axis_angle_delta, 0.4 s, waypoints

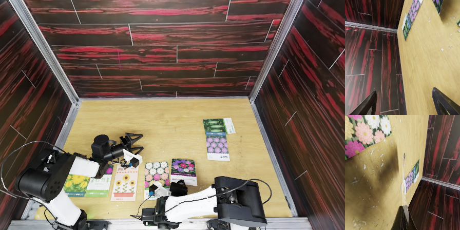R 157 -97 107, 84 -23 -49, 48 -10 87, 3. L 343 90 123, 51 -83 -21, -27 7 -96, 78. Camera -115 -64 883, 63 0 -77, -1 -100 -1

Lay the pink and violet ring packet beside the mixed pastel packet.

right position: -0.2 -0.2 -2.4; rotation: -0.08 -0.93 0.36 8.2; gripper: 0.0
left position: 0.2 0.0 0.0; rotation: -0.12 -0.05 0.99 0.5; gripper: 7.9
